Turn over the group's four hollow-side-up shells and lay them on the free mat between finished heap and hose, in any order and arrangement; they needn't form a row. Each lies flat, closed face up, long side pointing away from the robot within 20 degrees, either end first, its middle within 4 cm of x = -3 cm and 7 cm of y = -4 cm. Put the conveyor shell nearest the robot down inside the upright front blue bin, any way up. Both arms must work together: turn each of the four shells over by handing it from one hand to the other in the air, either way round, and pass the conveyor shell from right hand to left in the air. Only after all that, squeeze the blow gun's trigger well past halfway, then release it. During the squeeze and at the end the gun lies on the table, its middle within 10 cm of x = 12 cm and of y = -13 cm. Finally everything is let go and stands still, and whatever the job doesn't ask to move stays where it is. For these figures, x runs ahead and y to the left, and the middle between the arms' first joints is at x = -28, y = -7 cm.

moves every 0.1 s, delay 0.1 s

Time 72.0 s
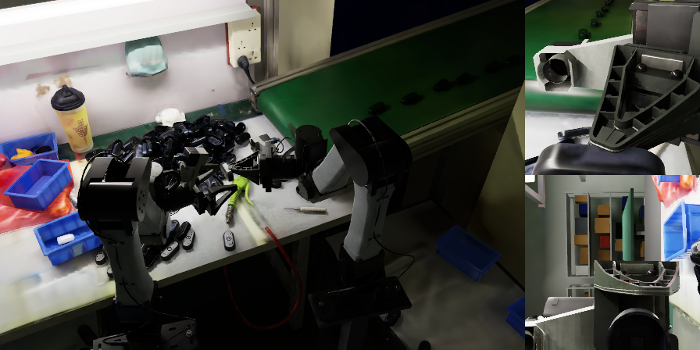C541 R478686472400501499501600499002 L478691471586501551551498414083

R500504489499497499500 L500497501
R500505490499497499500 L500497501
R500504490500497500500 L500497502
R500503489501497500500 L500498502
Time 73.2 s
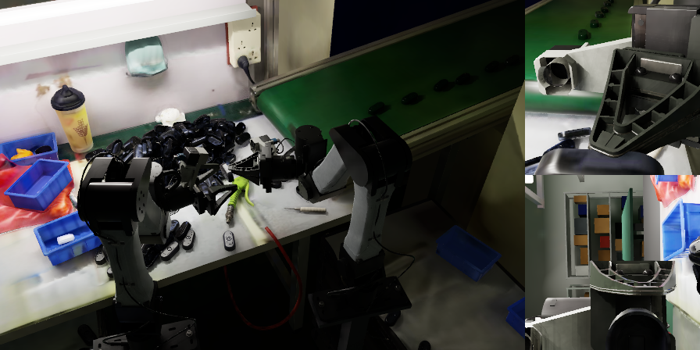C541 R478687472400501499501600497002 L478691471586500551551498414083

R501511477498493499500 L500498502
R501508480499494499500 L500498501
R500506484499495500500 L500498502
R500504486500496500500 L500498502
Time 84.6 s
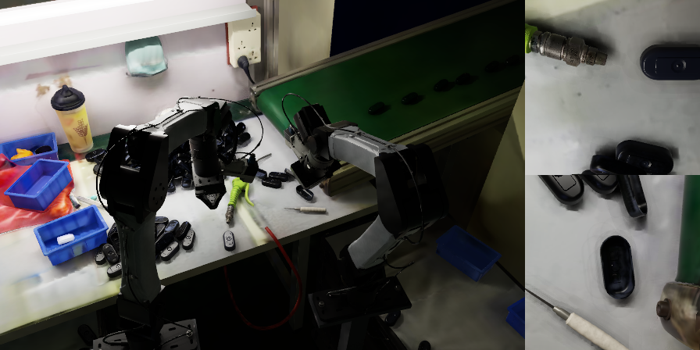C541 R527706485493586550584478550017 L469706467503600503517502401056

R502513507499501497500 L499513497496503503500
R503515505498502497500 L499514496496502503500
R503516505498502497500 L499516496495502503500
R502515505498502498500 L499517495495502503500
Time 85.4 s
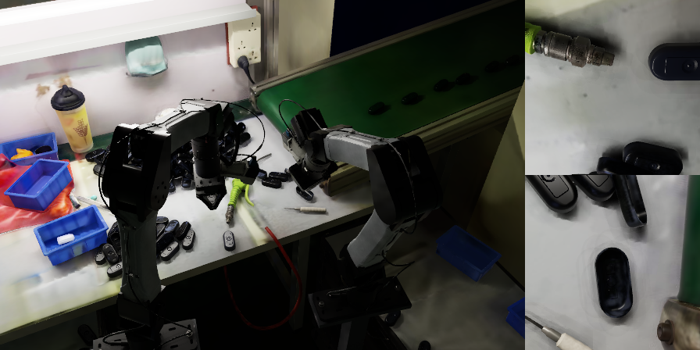C541 R527710487494586551583476550017 L469707468502600503516503401056

R503507501 L498514491494502502500
R503507501 L498514491494502502500
R503507501 L498514491494502502500
R503507501 L498514491494502502500
R503507501 L498514491494502502500
R503506501 L498513491495502502500
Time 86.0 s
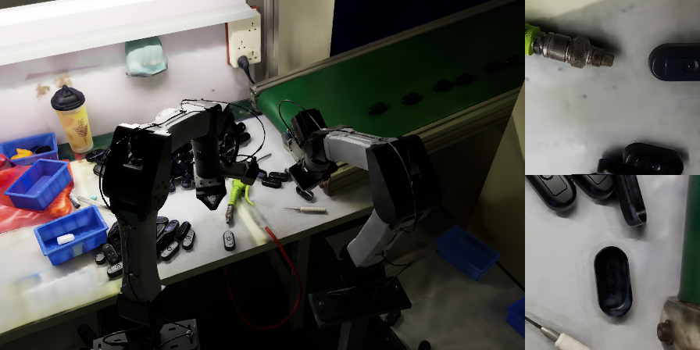C541 R527711487495586550583476550017 L469708468501600502516502401056

R502503501 L499508494497501501500
L500503497
L500501498
L500501498
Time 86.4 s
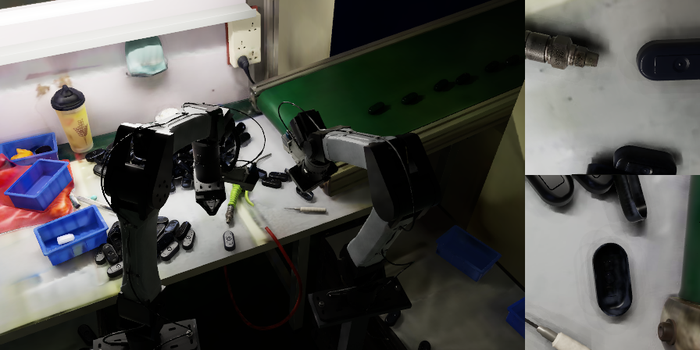C541 R527712487496587549583475550017 L468711467500600499515499401056

L500501498
L500501498
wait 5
R496508508500500500506 L500511502
R493517516500500500506 L500522504
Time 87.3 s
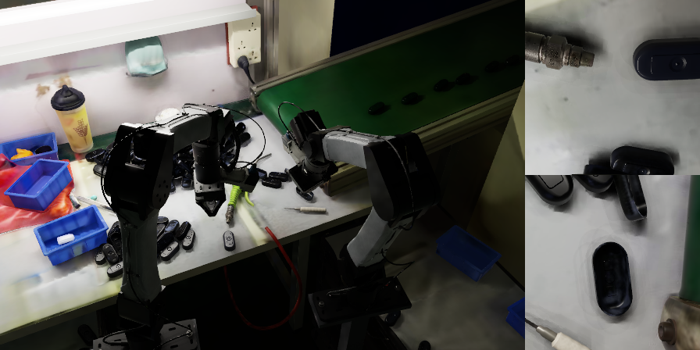C541 R527713489496587550584475549020 L468712466500600499514499401056

R493526517 L500531503
R494527514 L499533501
R496524510 L498529500
R498523505 L498523500498501501500
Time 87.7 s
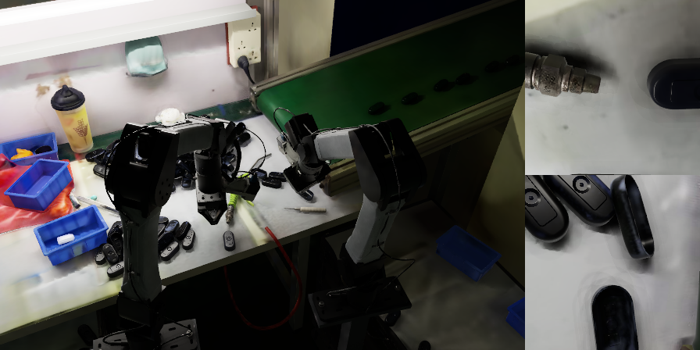C541 R524719495496586551584475549022 L469720467500600500514500401056

R498519503 L498519501
R499513500 L498513501
R501512499 L498511501
R501511499 L499510501
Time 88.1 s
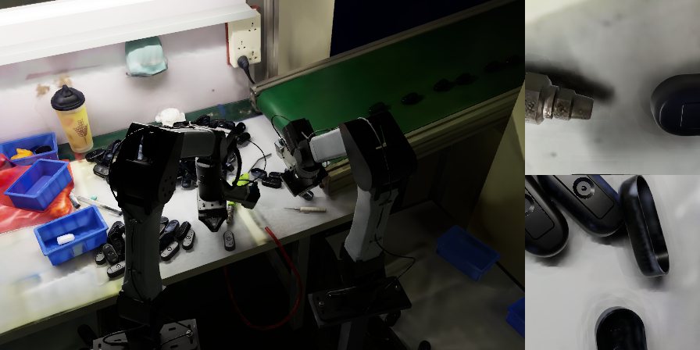C541 R523724497496586550584475549022 L469726467500600499513499401056

R501513498 L498511501
R501513497 L498512500
R501512497 L498510501
R502511497 L498509501
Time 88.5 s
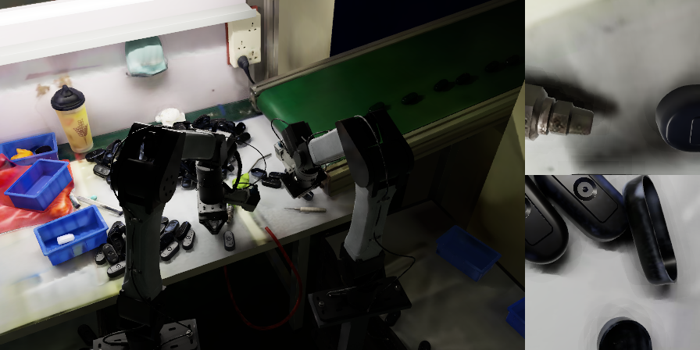C541 R523727498496586550584475549022 L469728467500600499513499401056

R502511497 L498509501
R501508496 L498507501
R501506496 L498505500
R501504496 L498504501
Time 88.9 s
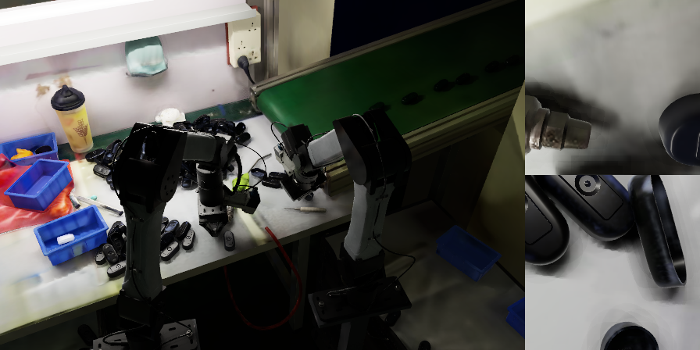C541 R523729498496586550584475549022 L469730467500600499513499401056

R501504496 L498503501
R501504497 L498503501
R502504497 L498503501
R502504497 L498503501
R501504496 L498503501
R501504496 L499503501
R501504496 L499502500
R501504497
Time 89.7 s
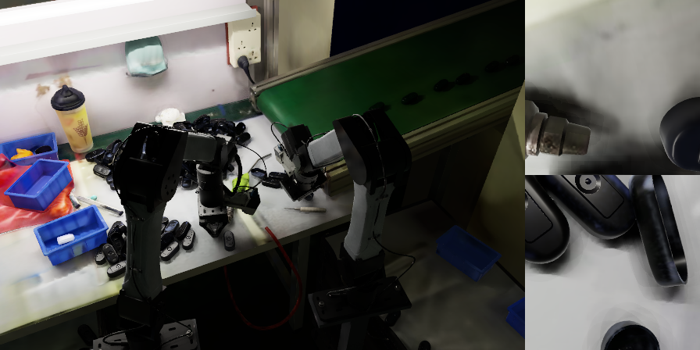C541 R523729498496587550584475549022 L469731467500600498513498401056

R501504497
R501504497
R502506495
R503508494498501499500
R502505496
R501500500500500500500
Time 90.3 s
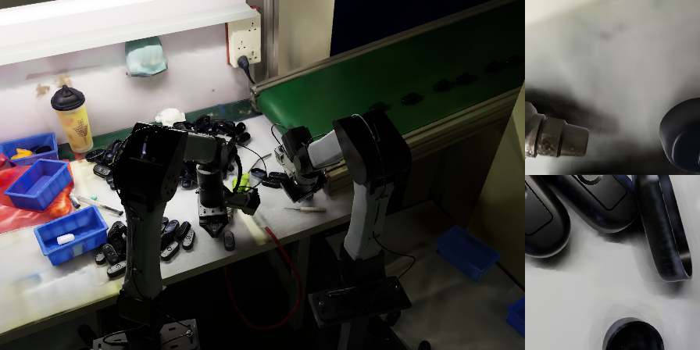C541 R523730497497587549584475549022 L469731467500600498513498401056

hold
hold
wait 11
R499499499500500500495 L500500500500500500527
R499499499500500500495 L500500500500500500527
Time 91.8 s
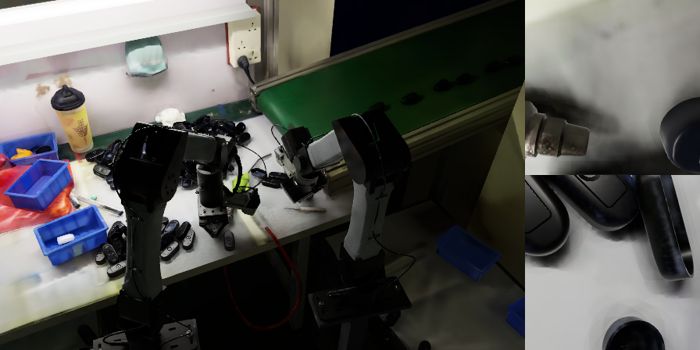C541 R523730497497587549584475549021 L469731467500600498513498401068

R500499500500500500492 L500500500500500500515
R500499500500500500492
R500499500500500500494
R500499500500500500495
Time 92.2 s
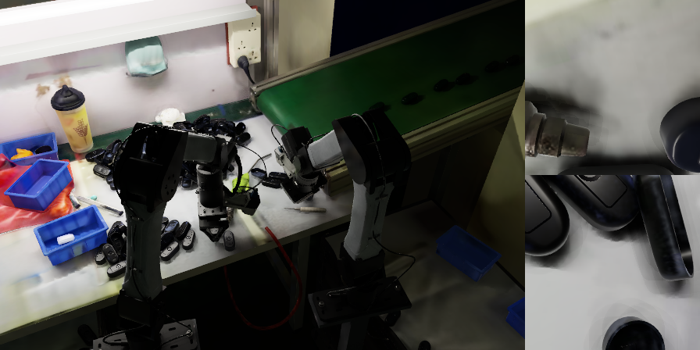C541 R523730497497587549584475549011 L469731467500600498513498401083

R500499500500500500495
R500499500500500500495
hold
hold
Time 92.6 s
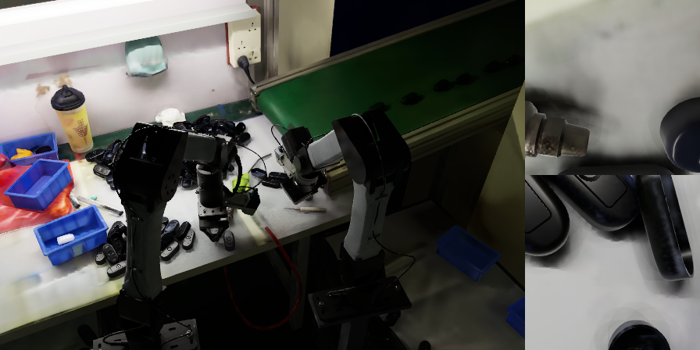C541 R523730497497587549584475549001 L469731467500600498513498401083

hold
hold
R500500500500500500506
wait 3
R499492502502500501500 L501492503503500499500
R498485504504500502500 L502484505505500498500
R498478505507500503500 L502476507508500497500
R497476506507500503500 L503469508510500496500
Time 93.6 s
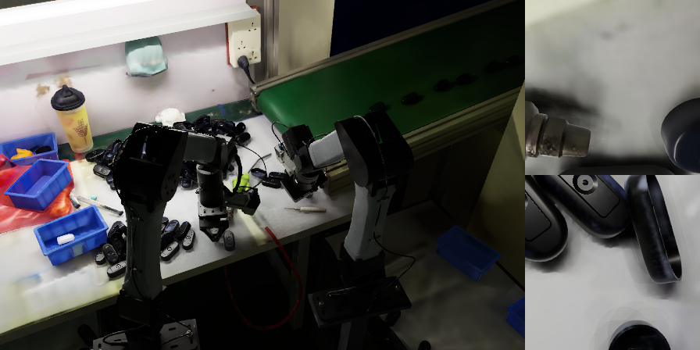C541 R523727498496585552584475548001 L469731467500600499513499401083

R498473503505500502500 L503461508510500496500
R499470501 L502459506507500497500
R498468504501501506500 L502463505506498494500
R494464511503502511500 L504464510509495490500
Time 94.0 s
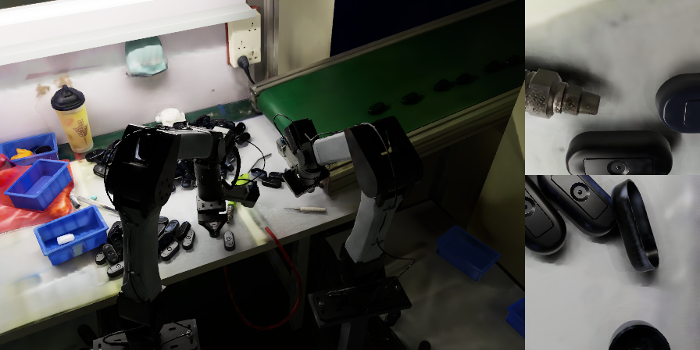C541 R524720496495584554584475548001 L469724467501600503513503401083

R488468507501502518500 L505465510512492484500
R484473502498503523500 L505467509512490479500
R479476498496503526500 L503472501510489477500
R476477496495503528500 L502477497507490476500
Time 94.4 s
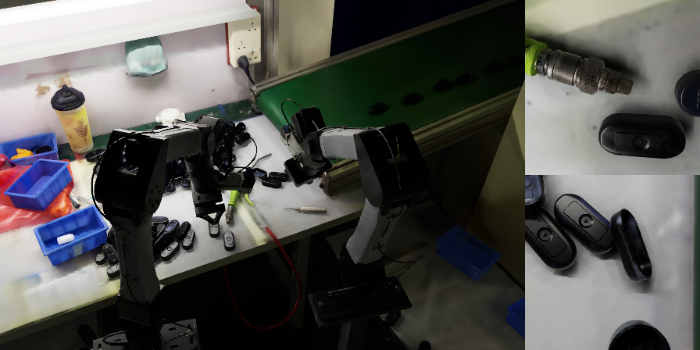C541 R522713496484583554588487547001 L468717470513598515520512403083

R474477495494503529500 L503477496507491474500
R474478493493503529500 L503476497508491474500
R474479492492502529500 L503475496508492473500
R475481490491501529500 L504474496508493473500
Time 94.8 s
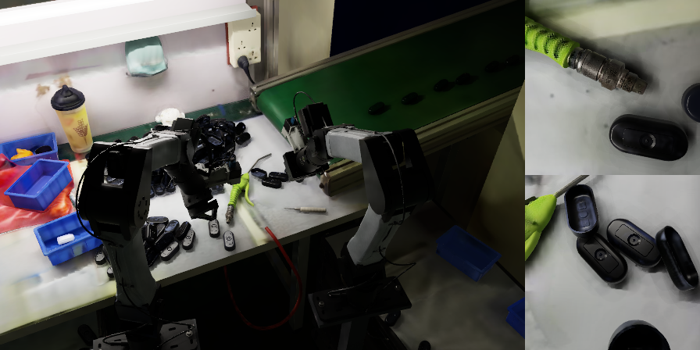C541 R516708494464579550589512545001 L466713470531591526533515407083

R475483489490500528500 L503474495507494472500
R475485487489500528500 L503474495507495472500
R475487485487499528500 L503474495508497472500
R476489484486498527500 L504473494508498472500
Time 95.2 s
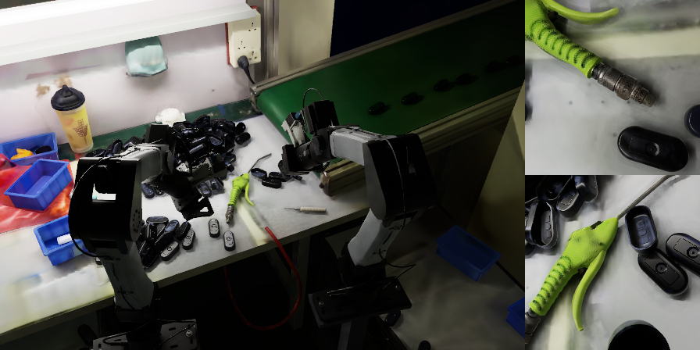C541 R508702490443569544581540542001 L463709470551577538545514412083

R476488483486497527500 L503472493509499472500
R476488482485496527500 L503471493509499471500
R476487482484496526500 L502470493509500471500
R477487482483495526500 L502470491508502471500
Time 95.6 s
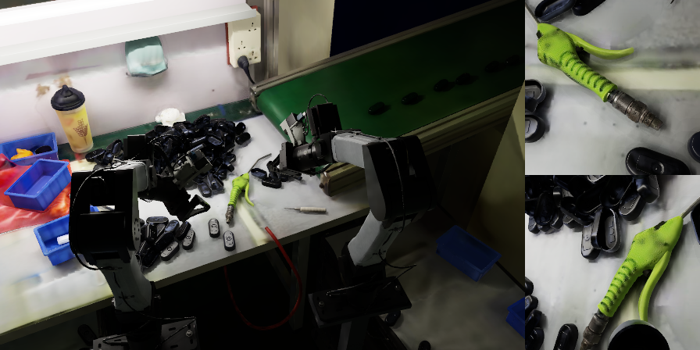C541 R502699487428558537569560540001 L461705470563561547551512415083

R477488481482494525500 L501469491508503471500
R477490479481493524500 L501469490509504472500
R477491479480492523500 L500468489509505472500
R477492478478491522500 L500468487508507472500
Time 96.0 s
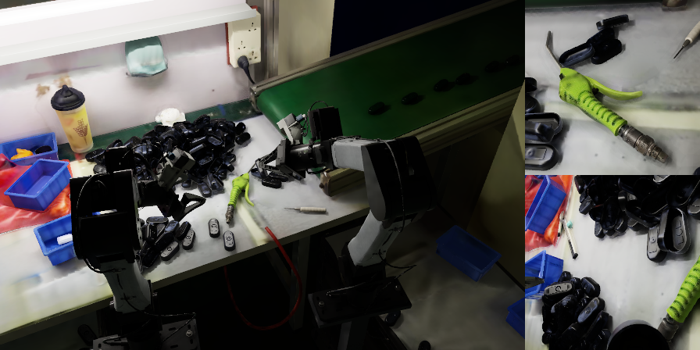C541 R496693484414541529550579537001 L459700470575538554555511417083

R476494476476489521500 L501470486505508474500
R475496474475488520500 L502475485501509476500
R475497474473487519500 L504482486497508479500
R475498474471486517500 L505488488494508481500
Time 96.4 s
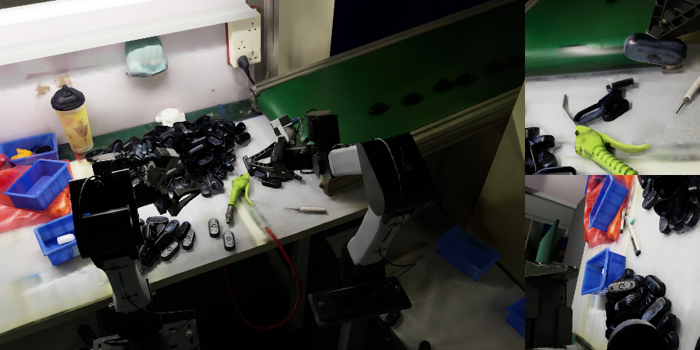C541 R489687480404522517526591533001 L457690470582513556554516417083

R476500474470485514500 L507494490491507483500
R479502476470486511500 L506499492488506485500
R485506481473489507500 L505502493486504488500
R489509486476491503500 L509502496487504491500
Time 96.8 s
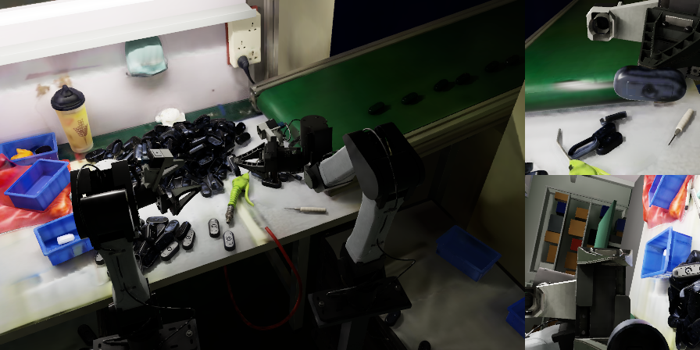C541 R481682473400503501503598520001 L458688468586500552551511415083

R491509489480493501500 L512500498492503494500
R492507491485494501500 L514500500495502496500
R493508492488495501500 L511500501495501497500
R494513495488496499500 L506502502495500498500
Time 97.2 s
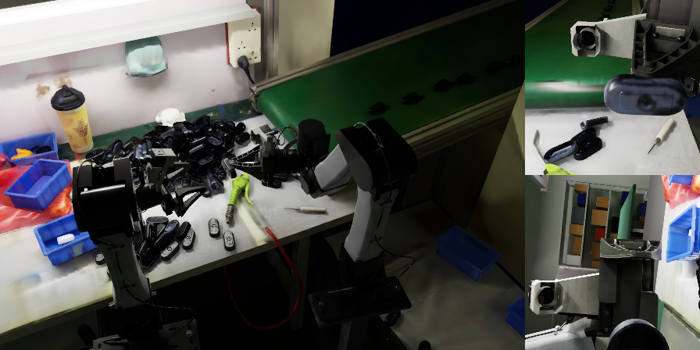C541 R479682471400499496499599511001 L462688467587499548548505413083

R495517497488497497500 L502504503496499498500
R496518498490498497500 L500506503496499498500
R496517498492498497500 L500506503495499498500
R496515498493498497500 L501504502496500499500
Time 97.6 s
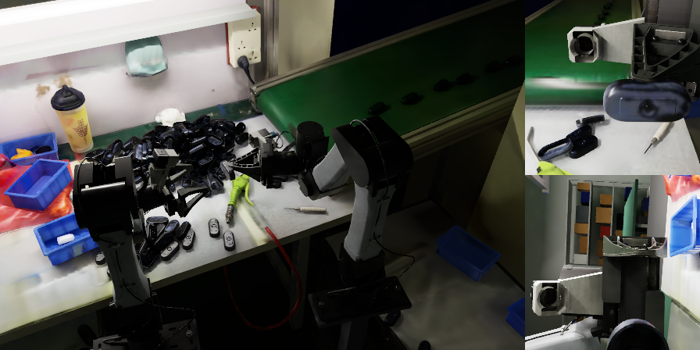C541 R478683471400499495499600504001 L463690468587500549549502413083

R497512498494498498500
R497511497495498498500
R497511497495498498500 L501498501
R497510497496498498500 L501498501
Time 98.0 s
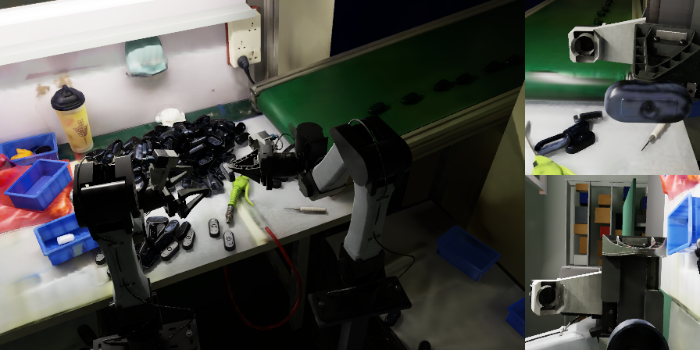C541 R478684471400500495500600502001 L463691468587500549549499413083

R497510497496498499500 L500497502
R497509497496498499500 L500497502
R497509497496498499500 L500497502
R497510497495498498500 L500497502
